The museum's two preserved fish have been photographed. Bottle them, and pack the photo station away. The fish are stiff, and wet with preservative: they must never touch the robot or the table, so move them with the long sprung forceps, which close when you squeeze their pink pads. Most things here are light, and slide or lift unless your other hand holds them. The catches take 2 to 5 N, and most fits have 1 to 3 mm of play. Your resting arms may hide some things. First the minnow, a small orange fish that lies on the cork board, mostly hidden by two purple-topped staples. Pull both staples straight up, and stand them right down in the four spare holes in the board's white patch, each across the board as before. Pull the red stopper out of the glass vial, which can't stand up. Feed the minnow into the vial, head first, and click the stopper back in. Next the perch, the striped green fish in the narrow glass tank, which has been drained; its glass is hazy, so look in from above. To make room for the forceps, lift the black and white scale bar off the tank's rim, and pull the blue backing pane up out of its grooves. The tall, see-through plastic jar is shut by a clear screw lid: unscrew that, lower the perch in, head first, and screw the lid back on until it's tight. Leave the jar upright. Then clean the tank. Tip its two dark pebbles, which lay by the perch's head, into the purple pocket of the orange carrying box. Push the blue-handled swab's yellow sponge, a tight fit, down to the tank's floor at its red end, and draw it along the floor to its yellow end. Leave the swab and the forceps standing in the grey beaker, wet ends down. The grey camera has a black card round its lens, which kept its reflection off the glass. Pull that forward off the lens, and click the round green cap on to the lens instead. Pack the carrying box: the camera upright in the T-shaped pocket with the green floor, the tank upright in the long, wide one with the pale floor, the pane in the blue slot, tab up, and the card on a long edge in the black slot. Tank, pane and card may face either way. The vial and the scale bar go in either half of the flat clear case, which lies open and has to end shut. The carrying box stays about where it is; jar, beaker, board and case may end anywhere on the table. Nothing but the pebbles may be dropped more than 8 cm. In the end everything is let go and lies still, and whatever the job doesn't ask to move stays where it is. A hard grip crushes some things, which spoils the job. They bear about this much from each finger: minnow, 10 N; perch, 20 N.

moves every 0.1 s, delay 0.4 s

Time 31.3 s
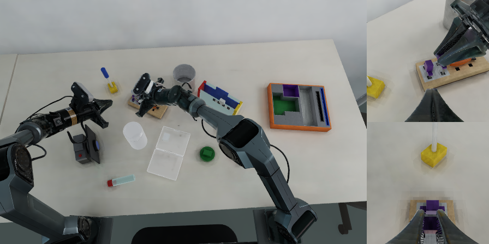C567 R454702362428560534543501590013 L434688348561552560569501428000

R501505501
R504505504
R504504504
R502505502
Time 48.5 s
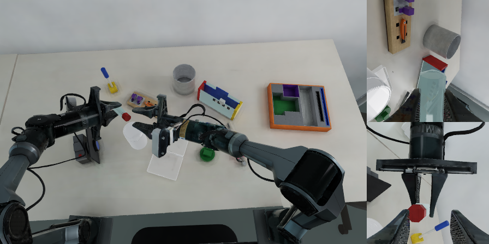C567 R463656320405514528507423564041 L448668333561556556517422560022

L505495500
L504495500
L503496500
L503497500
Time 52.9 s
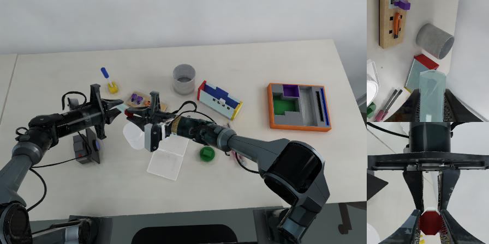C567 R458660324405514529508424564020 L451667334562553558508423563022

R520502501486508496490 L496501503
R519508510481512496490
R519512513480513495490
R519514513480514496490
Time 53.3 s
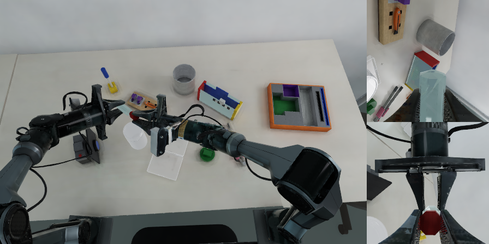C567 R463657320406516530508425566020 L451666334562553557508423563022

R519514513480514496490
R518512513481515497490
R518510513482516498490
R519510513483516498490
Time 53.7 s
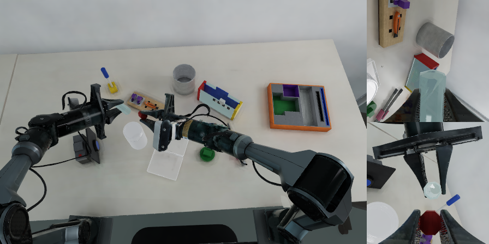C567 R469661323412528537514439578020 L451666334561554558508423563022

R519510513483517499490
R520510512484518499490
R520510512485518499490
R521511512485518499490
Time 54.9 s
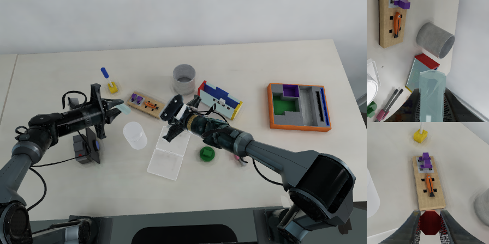C567 R487678335444563555560485578020 L451667334561554558508423563022

R525519509489523499490
R526519508490524499490
R526519508491524499490
R527518508492524498490
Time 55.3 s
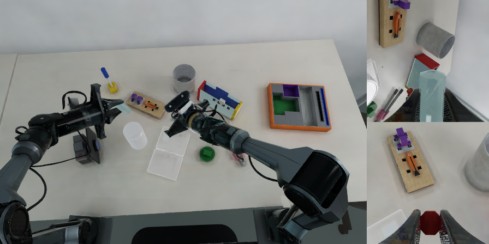C567 R494685337459572556577495563020 L451667334561554558508423563022

R528518508493524498490
R528519508493524498490
R528519507494524498490
R527520507495522497490
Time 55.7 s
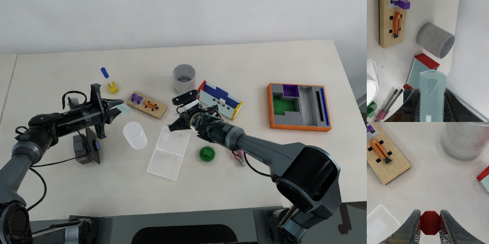C567 R501692339474580555591501541020 L451667334561554558508423563022

R524519506496520497490
R520515506497516497490
R514513505499510498490
R509511504501504498490
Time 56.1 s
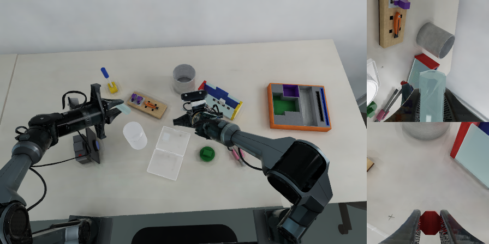C567 R509699341490585552599502515020 L451667334561554558508423563022

R505510504
R505509503
R504509501
R504507501
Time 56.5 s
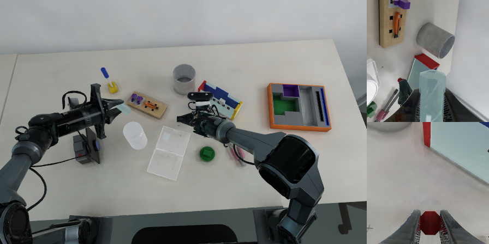C567 R513705342500587549600501498020 L451667334561554558508423563022

R504507501
R503508501
R504507501
R504505501
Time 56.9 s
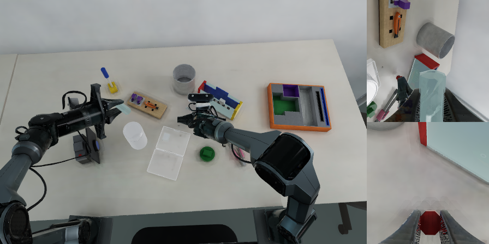C567 R514708343501587550600501497020 L451667334561554558508423563022

R504502500
R504502500500500499522
R504502500500500499522
R504502500500500499518
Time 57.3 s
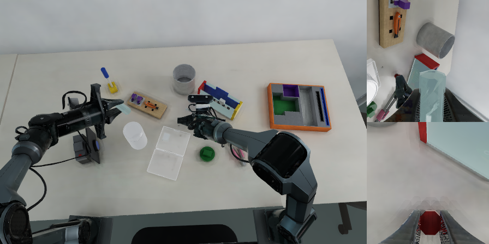C567 R514710343501586550600501497020 L451667334561554558508423563022

R503501500
R502500500
hold
hold
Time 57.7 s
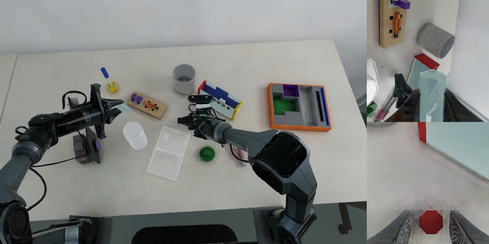C567 R514710343501586550600501497040 L451667334561554558508423563022

hold
hold
hold
hold
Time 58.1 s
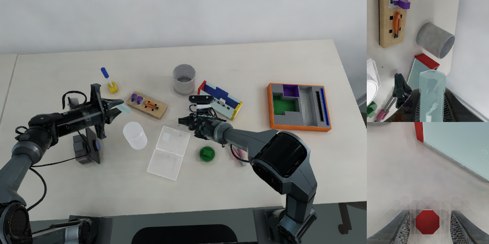C567 R515710343502586550600500497042 L451667334561554558508423563022

R499491497
R499482493500499499500
R500474484498497500513
R501470476496495501513
R504481468493489503506
R506492464491485505500
R508500464492482508500
R507501466495482511500
R512497471502482512500
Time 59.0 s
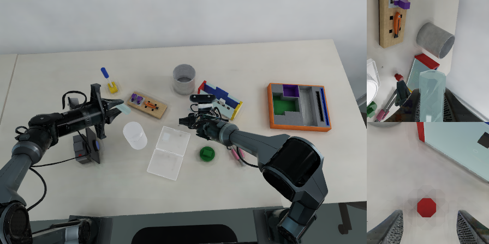C567 R515703338499588548600501500054 L451667334561554558508423563022

R518494476508483511500
R526492482515486509500
R531491486519489507500
R521491493515493505500
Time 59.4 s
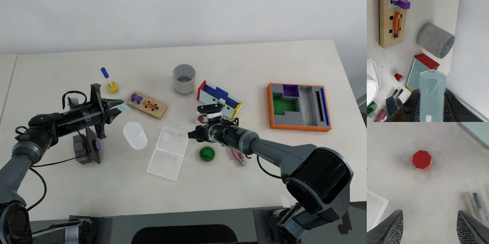C567 R520704326484591538598509518054 L451667334561554558508423563022

R519492494515495503500
R519492494515495501500
R522493493515495500500
R515494496511497500500
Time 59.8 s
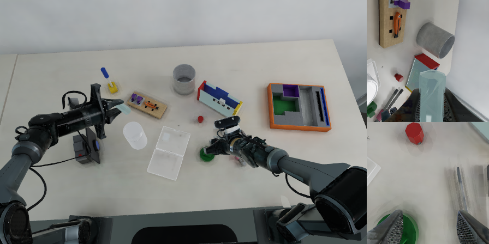C567 R530703318471585545593515534054 L451667334561554558508423563022

R512495500509499499500
R510497501508500498500
R511498502508501498500
R511498502507501498500
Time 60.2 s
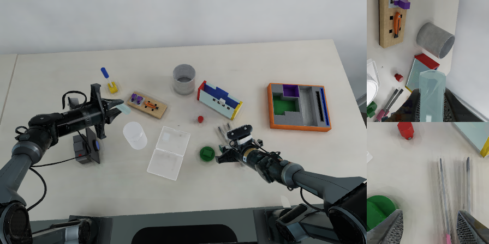C567 R537703315467578554591511540054 L451667334561554558508423563022

R510498502506501498500
R509499502505501498500
R509499502505501498500
R509499502504501498500
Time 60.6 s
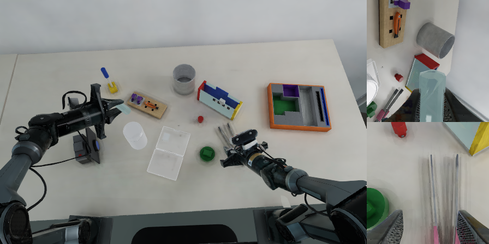C567 R541703314468575559591506541054 L451667334561554558508423563022

R507500501503501498500
R504500501
R502499502
R501499502
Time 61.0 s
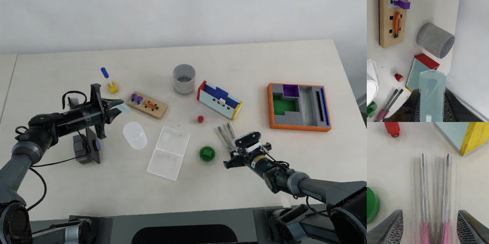C567 R544703314470572562591502541054 L451667334561554558508423563022

hold
hold
R499507502501500501500
R499514501
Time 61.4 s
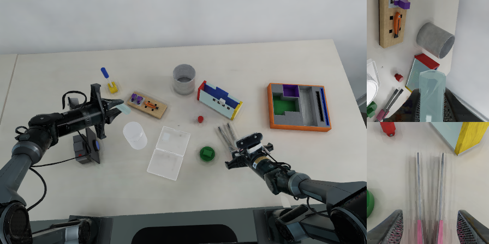C567 R545703314471572563591501541054 L451667334561554558508423563022

R499513501
R499511500
R499510500
R499510500
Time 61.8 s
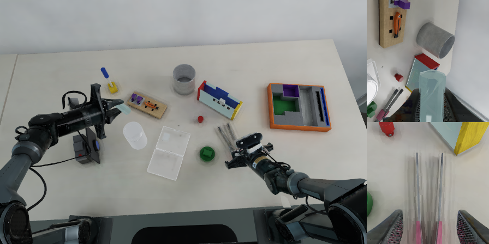C567 R545705315472572564591500541054 L451667334561554558508423563022

R499507500
R499506500
R499507499
R499508499
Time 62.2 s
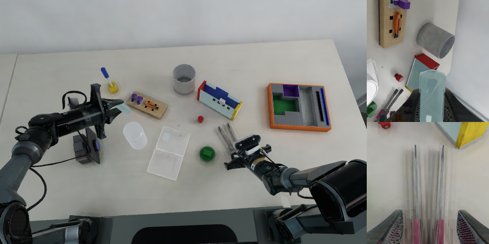C567 R545709315472571564591500540054 L451667334561554558508423563022

R499508499
R499505499
R499502499
hold
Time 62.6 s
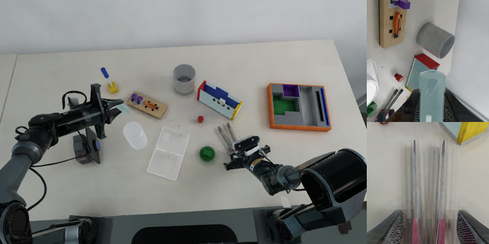C567 R545711315472571564592500540054 L451667334561554558508423563022

R499501499
R499501499500500501469
R499501498500500501469
R499500499500500500482
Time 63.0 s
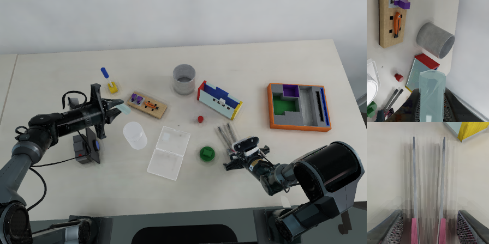C567 R545713315472571565592500540054 L451667334561554558508423563022

hold
hold
hold
hold
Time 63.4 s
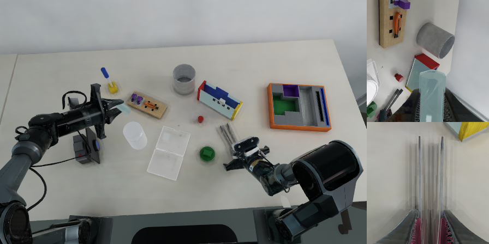C567 R545713315471570565592500540025 L451667334561554558508423563022

hold
hold
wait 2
R501491500
R501481500
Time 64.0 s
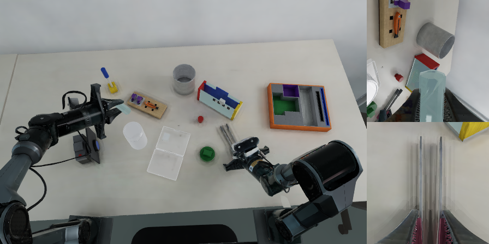C567 R545713315471570565591500540024 L451667334561554558508423563022

R497472506
R494467512501498499500
R485472522500495497500
R478477529499493496500
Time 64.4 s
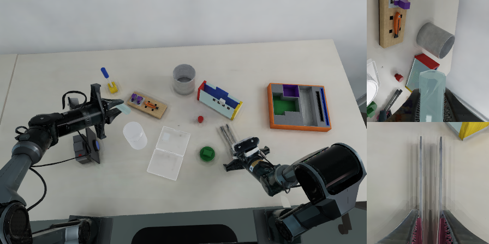C567 R545712314471571564592501540024 L451667334561554558508423563022

R474481533498492495500
R471482533498491495500
R470486532497490495500
R469489530496490495500
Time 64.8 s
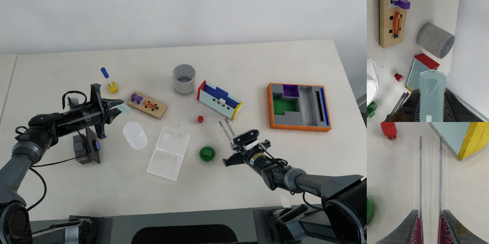C567 R542703318471573562590500543024 L451667334561554558508423563022

R479494521497493496500
R477494520497492496500
R474493522497490495500
R468491527496488494500
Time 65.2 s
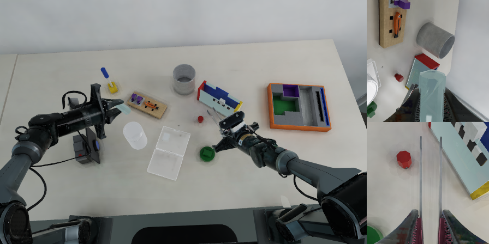C567 R533698328469576557586497551024 L451667334561554558508423563022

R476492521498491496500
R475494518497491497500
R471494519496489496500
R465493521496487496500
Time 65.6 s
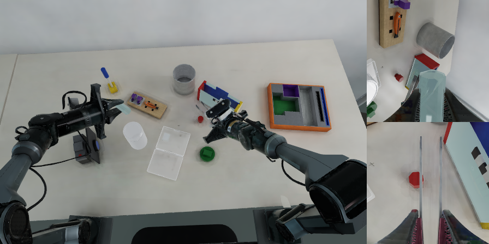C567 R524695334468581550580495560024 L451667334561554558508423563022

R462491520496485496500
R460492518495484497500
R466495514496485497500
R467497510496485498500
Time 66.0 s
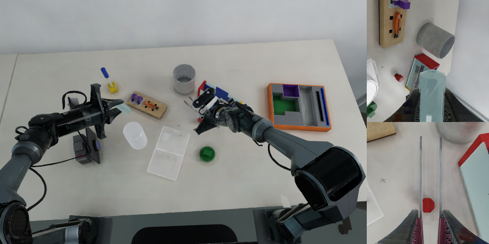C567 R515693340466584542572495569024 L451667334561554558508423563022

R469498508496486498500
R471499507497487498500
R479499505498490499500
R484502504499492499500
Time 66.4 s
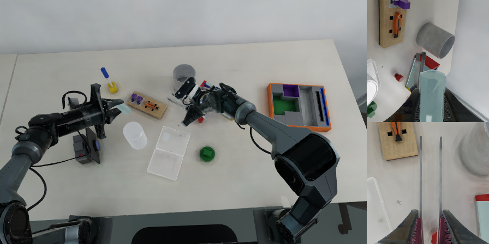C567 R502691345463588531559497580024 L451667334561554558508423563022

R487504504499493500500
R487505504499494500500
R488505503499495500500
R489504503500496500500
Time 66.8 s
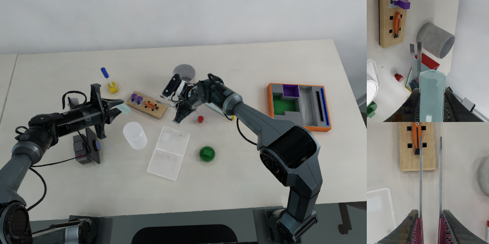C567 R494691346462590522548499588024 L451667334561554558508423563022

R490504503500496500500
R490503504500496501500
R491503504500496501500
R493501504500497501500
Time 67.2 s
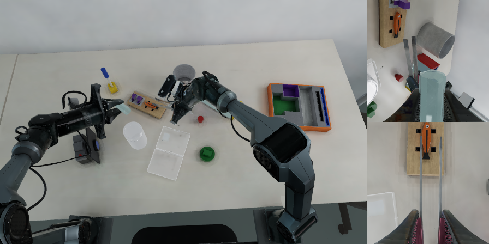C567 R490693346462591517542501591024 L451667334561554558508423563022

R496500504
R497499503
R498499504
R498499504
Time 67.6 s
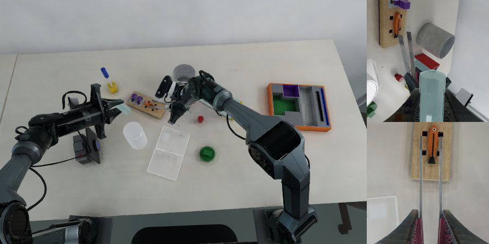C567 R488695346461591514538502592024 L451667334561554558508423563022

R498499504
R499499503
R499499503
R499499502
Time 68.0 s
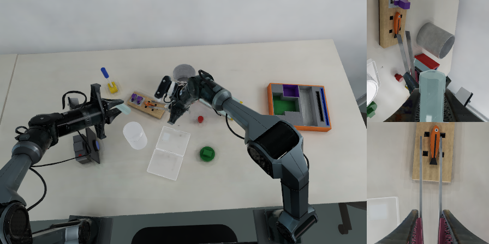C567 R488695346461591514537502593024 L451667334561554558508423563022

hold
hold
hold
R500505502501503500500
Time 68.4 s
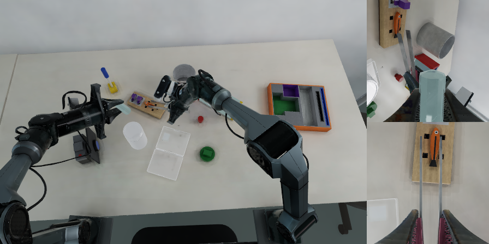C567 R487695346460591514537502593024 L451667334561554558508423563022

R499509503501505500500
R499511502501506499500
R500513499500504498500
R500513498
R501511498
R502511498
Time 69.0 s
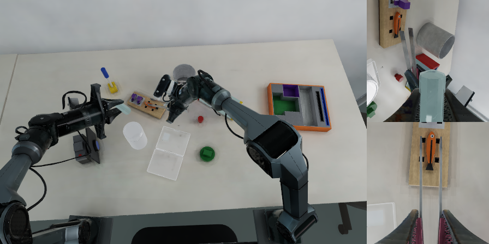C567 R486695348460590516540501592024 L451667334561554558508423563022

R502511498
R502510498
R501508498
R501505498
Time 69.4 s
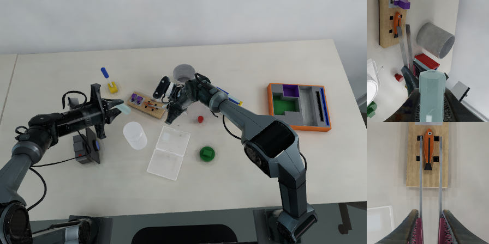C567 R486698348461590517542501591024 L451667334561554558508423563022

R501504497
R501503497
R501503497500499500495
R501502498500499500495
